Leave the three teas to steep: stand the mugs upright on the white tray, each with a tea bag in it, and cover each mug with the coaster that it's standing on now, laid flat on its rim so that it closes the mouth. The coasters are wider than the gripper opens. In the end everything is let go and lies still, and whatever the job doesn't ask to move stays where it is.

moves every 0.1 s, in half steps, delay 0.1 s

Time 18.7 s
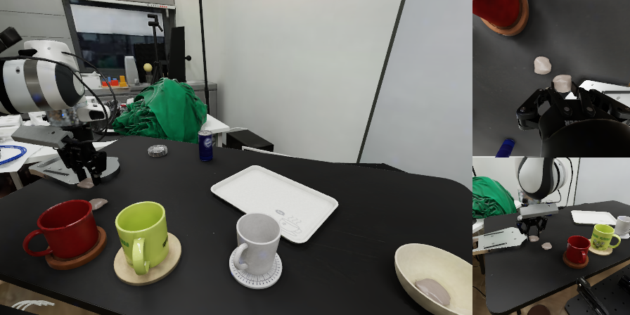C526 R401589388502600501404501529047e422437315

R588464495499510504490
R571466493499506504490
R575466494499506504490
R578466494499508504490
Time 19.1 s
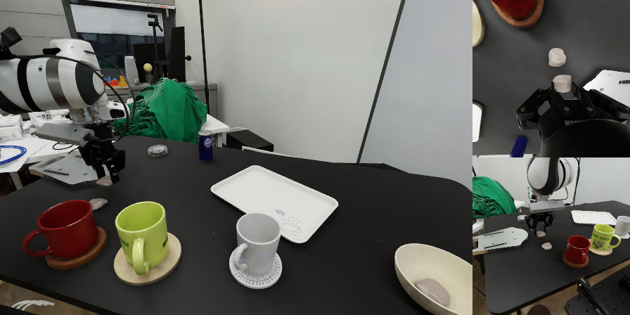C526 R414588390502600501406501534047e428436315

R588464495499510504490
R571464493499506504490
R572464494499506504490
R573464496499508504490
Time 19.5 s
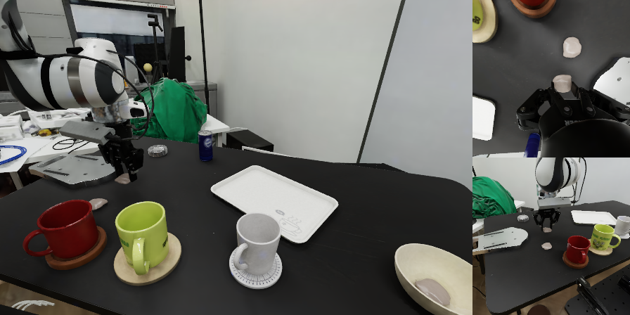C526 R426587392502600501408501539047e432436315

R583466500499508504490
R568466499499506504490
R572466500499506504490
R574468501497508506490
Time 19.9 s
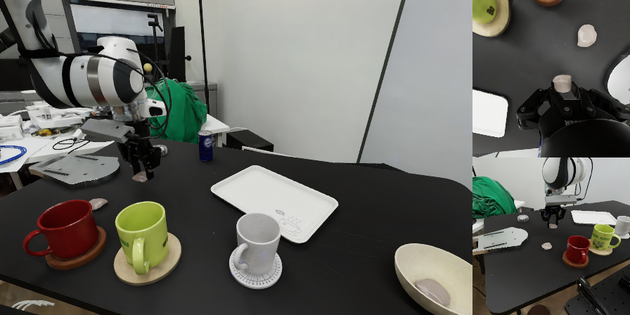C526 R436586394502600502410501543047e436435315

R582468504496510504490
R567470503496506504490
R569472503496506504490
R571474504497508506490
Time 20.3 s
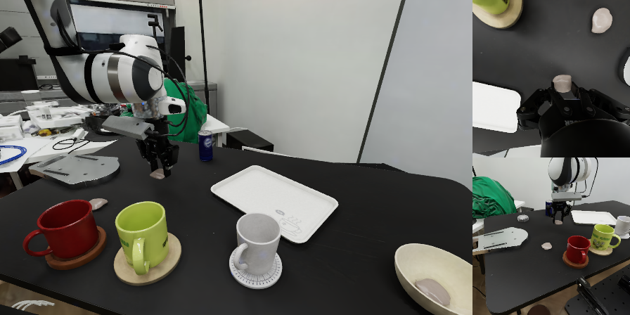C526 R448585396502600502412501548047e441436315

R581476508496510507490
R567480506496506507490
R569482508496506507490
R571484510497506506490
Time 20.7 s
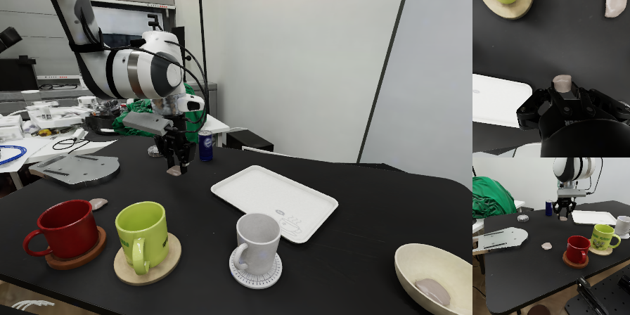C526 R460583397502600501415501553047e445436315

R579486513497506506490
R564486509497504506490
R567490509496506507490
R570492511496506507490
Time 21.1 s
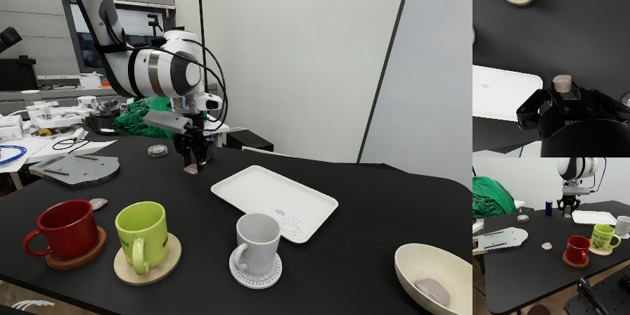C526 R472582399503600501418502557047e449438315

R580494515496508507490
R564492511499506507490
R561502511499508507490
R554510510499510507490
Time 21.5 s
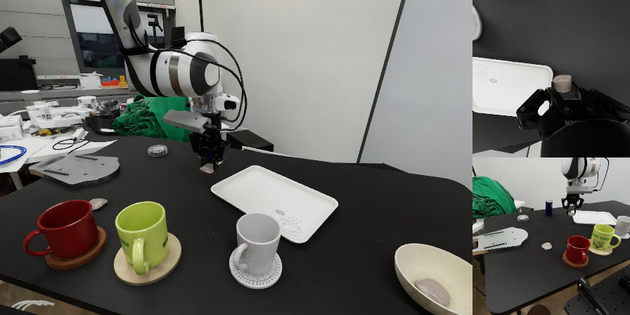C526 R483583402503600501420502561047e453441317

R550514509497510509490
R544514509497508509490
R534508508499506507490
R520510505499504507490
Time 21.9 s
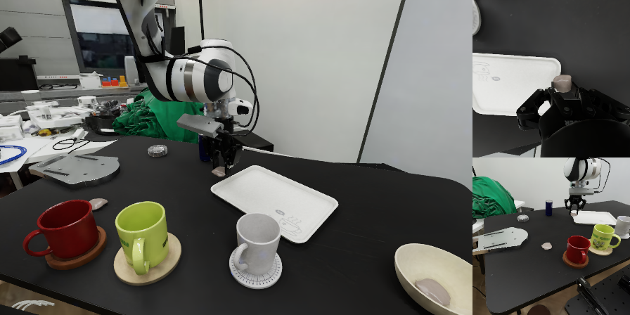C526 R492586403503600500424502565047e456445319

R509510503499504507490
R501510501499504507490
R500508500500504508490
R500506500500504508490
